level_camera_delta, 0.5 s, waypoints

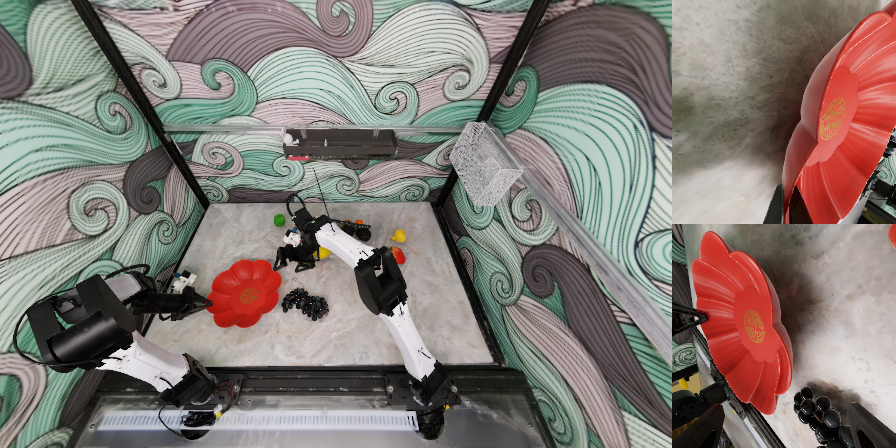R -170 704 393, -63 74 -23, 68 67 30, 87. L -428 755 288, 62 74 26, 69 -67 26, 5. Camera 799, 0 76 65, 100 0 0

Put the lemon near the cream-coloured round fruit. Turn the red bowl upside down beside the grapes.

R502507497497500498501 L501500497498500499495
